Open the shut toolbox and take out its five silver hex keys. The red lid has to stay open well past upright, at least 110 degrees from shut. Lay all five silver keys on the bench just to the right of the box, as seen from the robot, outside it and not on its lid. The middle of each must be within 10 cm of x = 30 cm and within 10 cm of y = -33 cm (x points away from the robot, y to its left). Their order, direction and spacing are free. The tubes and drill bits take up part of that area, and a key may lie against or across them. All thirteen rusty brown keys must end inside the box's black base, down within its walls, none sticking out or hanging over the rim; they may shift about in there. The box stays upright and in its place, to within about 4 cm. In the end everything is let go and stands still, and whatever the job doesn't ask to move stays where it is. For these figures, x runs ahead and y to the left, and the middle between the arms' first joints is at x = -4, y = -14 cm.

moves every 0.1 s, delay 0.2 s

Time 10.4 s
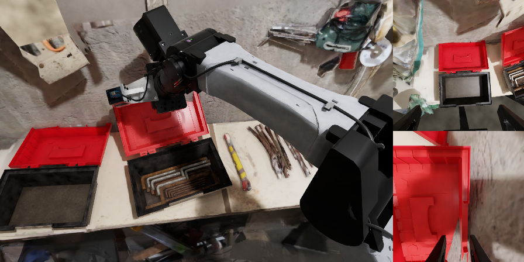C555 R478603346464581546473444578030 L405564303498590543600505495094

R522476443483500494500
R523484441482500492500
R520491443482500492500
R520501444481500491500
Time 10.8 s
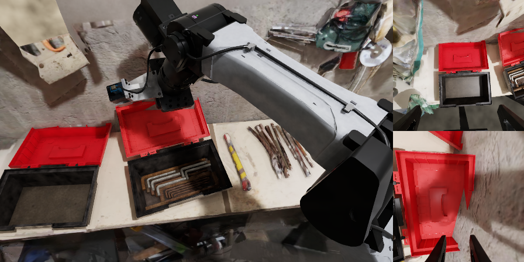C555 R484597337470588536471456585030 L405564303498590543600505495094

R522507445480501491500
R521507450481501491500
R521509451481502491500
R519508454482501492500
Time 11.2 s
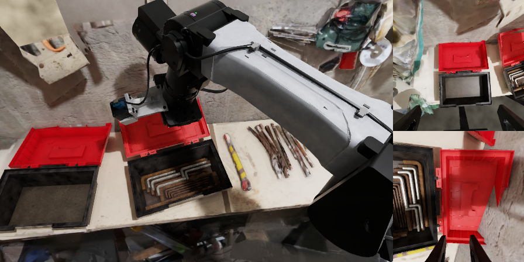C555 R489601325479596521468473591030 L405564303498590543600505495094

R518510455482501492500
R513501464487501495500
R510499470490501496500
R508500474492500497500
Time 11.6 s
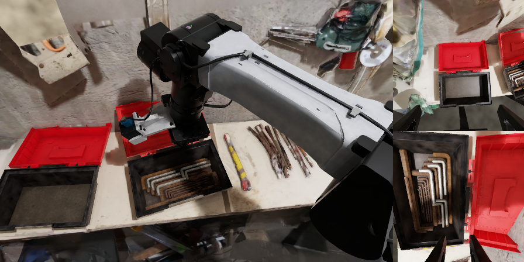C555 R494607317488599507468489594030 L405564303498590543600505495094

R508500475492500497500
R507499478493500498500
R505496480494500499500
R504493482495500499500
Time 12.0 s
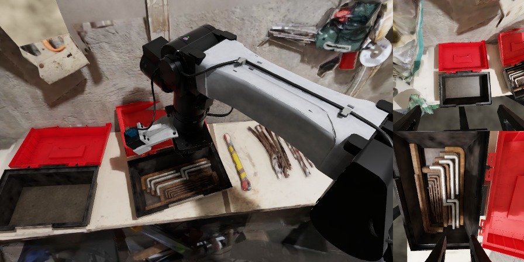C555 R496611314492600502468496595030 L405564303498590543600505495094

R503492485496500500500
R502493486497500500500
R503496487497500500500
R503496487497500499500
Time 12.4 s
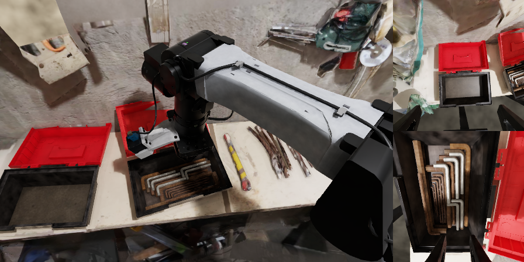C555 R497612313493600500468498595030 L405564303498590543600505495094

R502493488
R502490489
R502490488
R502490488
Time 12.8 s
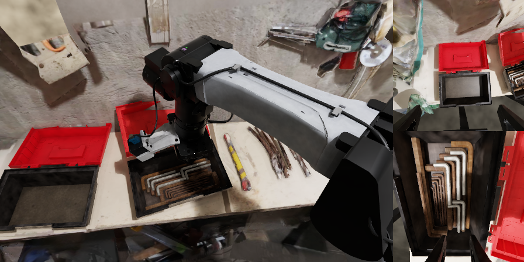C555 R497614313493600499468498595030 L405564303498590543600505495094

R502490488
R502490488
R502490488
R502490488
R502490488
R502490489
R502490489
R502490489
R502490489
R502490489
R502491490
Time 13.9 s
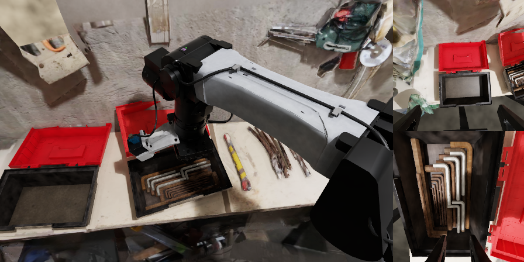C555 R497614313493600499469499595030 L405564303498590543600505495094

R501493493
R501497496
hold
hold
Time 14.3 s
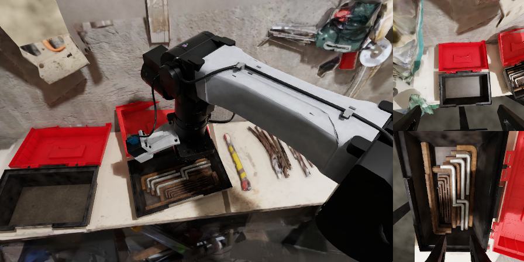C555 R497611310493600498468499595029 L405564303498590543600505495094

hold
R493514500498500500493
R485527501498501500493
R480538501497501500500
R481540502497501500500
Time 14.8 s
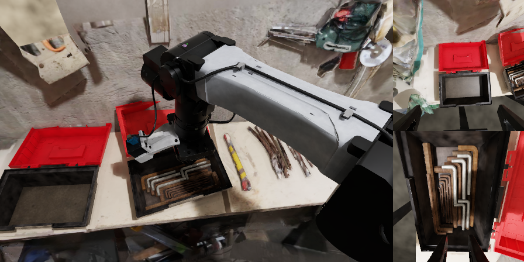C555 R496611310493600498469500595023 L405564303498590543600505495094

R482542503497501499500
R483537505498501500500
R482532505499501501500
R482529505
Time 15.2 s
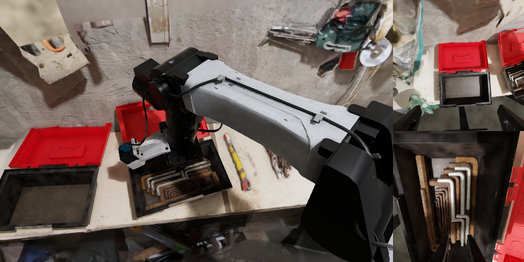C555 R491619310492600496469501595023 L405564303498590543600505495094

R487524505
R487520506501501501500
R487516507
R486515507502501502500
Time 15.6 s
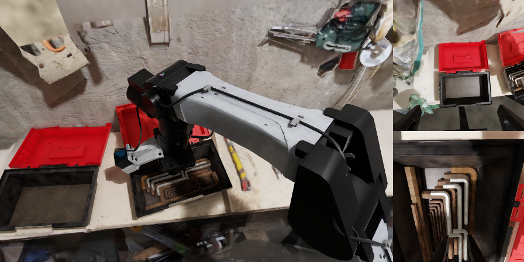C555 R488623310491600496470501595023 L405564303498590543600505495094

R486516507
R487516507502500501500
R489514506
R490512505502500501500
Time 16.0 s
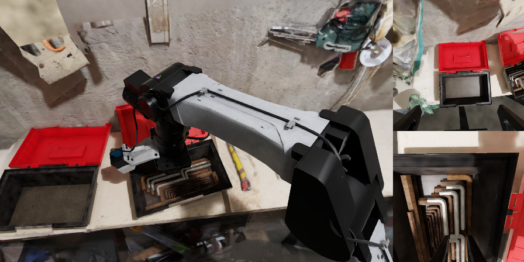C555 R485624310489599498470498595023 L405564303498590543600505495094

R492512505
R494512506
R496513505
R497513505
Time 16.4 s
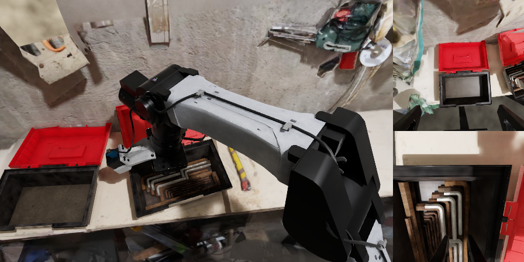C555 R483624310487599500470496595023 L405564303498590543600505495094

R497513505
R498513504
R498513504
R498513504
R498513504
R498513504
R499513504
R499513503
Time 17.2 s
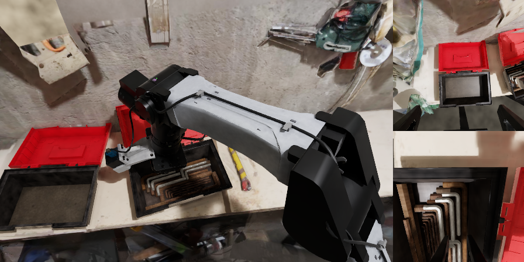C555 R483624311487599500470496595023 L405564303498590543600505495094

R499513503
R499513503
R499513503
R499513503
R499513503
R500510503
R499505503
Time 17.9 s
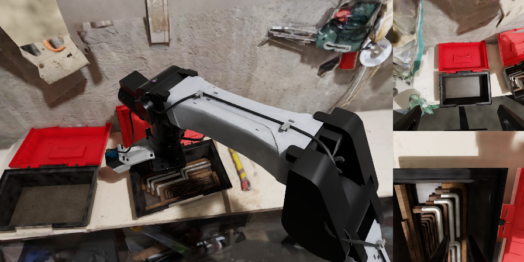C555 R483626311488599500470497595023 L405564303498590543600505495094

R499499503
R500498503
R500498502
R500498502
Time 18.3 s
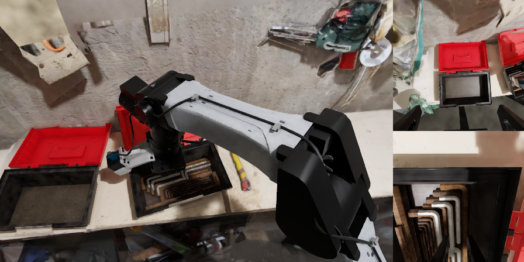C555 R482627311488599499470497595023 L405564303498590543600505495094

R500498502
R500498502
R499499500
R497501497501499499500
R497501497
R498504497
R501507499499500498500
R502507501
R504510500
R503508501499500498500
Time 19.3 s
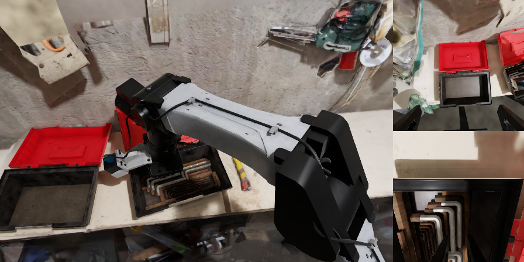C555 R481629310489599499469497595023 L405564303498590543600505495094

R503505501
R504508500499500498500
R504509500499500497500
R504508500
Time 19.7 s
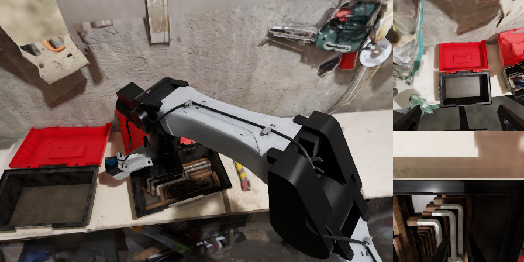C555 R482630310490599498469499595023 L405564303498590543600505495094

R504509500498500497500
R504509500
R503506500
R504508500499500498500
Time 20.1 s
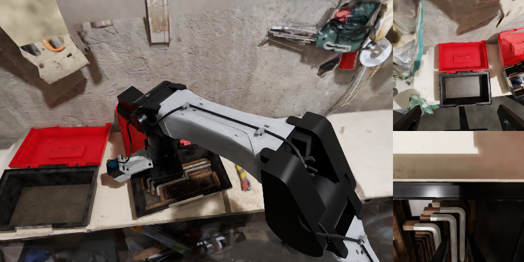C555 R482633309491600497469500595023 L405564303498590543600505495094

R505511499498500497500
R505512499498500497500
R500500500500500500500
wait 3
R500500500500500500486
R500500500500500500486
R501501499500500500493
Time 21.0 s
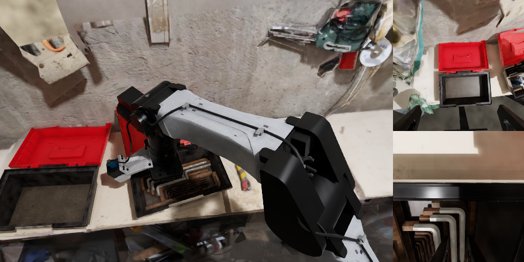C555 R482633310491600497469500595016 L405564303498590543600505495094

R501501499
hold
hold
R500495500500500501500
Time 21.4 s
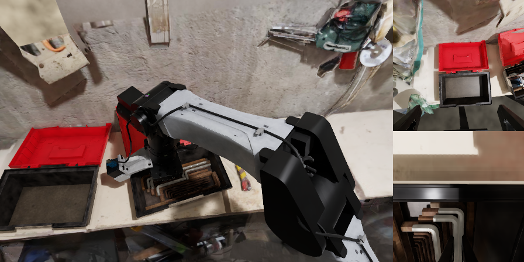C555 R481633310491600497469500595011 L405564303498590543600505495094

R500489500501500502500
R499480501503500503500
R498472502504500505500
R497466503505500506500
R496460503506500507500
R497463503505500506500
R498470502504500505500
R499476501503500504500
R498478501503500504500
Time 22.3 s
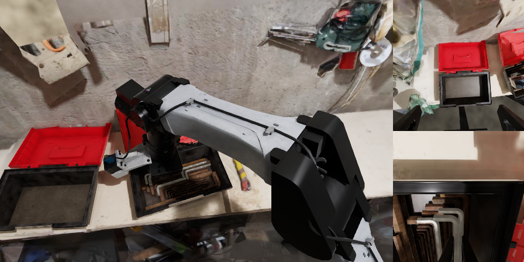C555 R481628310488599500469496595011 L405564303498590543600505495094

R499478501503500504500
R499478501503500503500
R499478501503500503500
R499478501503500504500
R499478501503500504500
R499478501503500504500
R499478501503500503500
R499478501503500503500
R499478501503500504500
R499478501503500504500
R499478501503500504500
R499478501503500503500
R499478501503500503500
R499478501503500504500
R498478501503500504500
R499478501503500504500
R499478501503500503500
R499478501503500503500
R499478501503500504500
R499478501503500504500
R499478501503500504500
R511471505504506504500
R523463510504513504500
R529459512505516504500
R535458517505520504500
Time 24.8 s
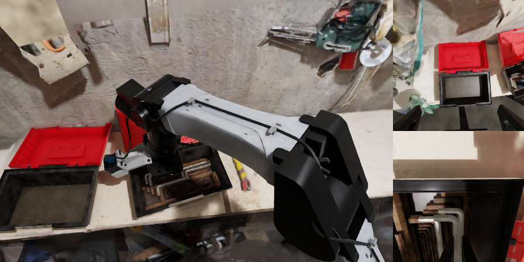C555 R483627309488599500472497596011 L405564303498590543600505495094

R541463517504522502500
R533472513503518501500
R535476512502519501500
R539479510501521501500
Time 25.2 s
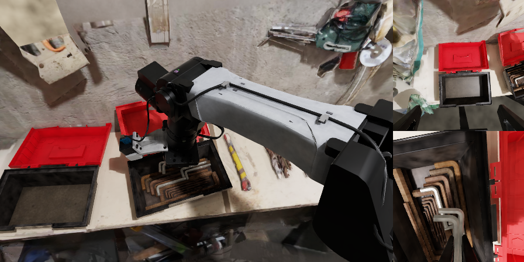C555 R493619313487599504491495599011 L405564303498590543600505495094

R532481507502517502500
R535480510503518502500
R536481511504519502500
R530483509504516502500
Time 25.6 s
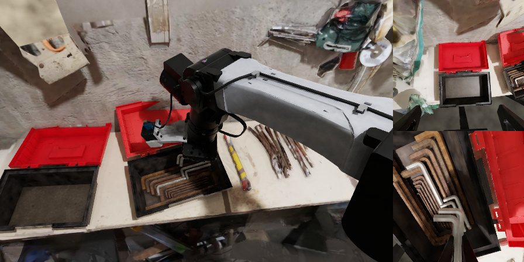C555 R503618315489599504509497600011 L405564303498590543600505495094

R535484512504518502500
R538484513504520502500
R532485510504517502500
R535487511504519502500
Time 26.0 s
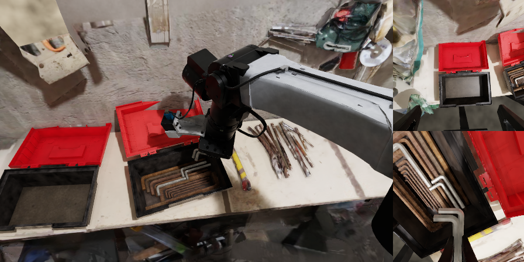C555 R512617316491599505526498597011 L405564303498590543600505495094

R536489511504520502500
R528490508504515501500
R531496510504518501500
R531503511504520501500
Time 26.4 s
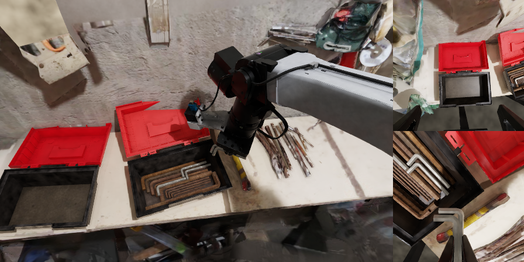C555 R523618318493600505543499590011 L405564303498590543600505495094

R525502508504516501500
R526506511504517501500
R526509512505519501500
R522506510505516501500
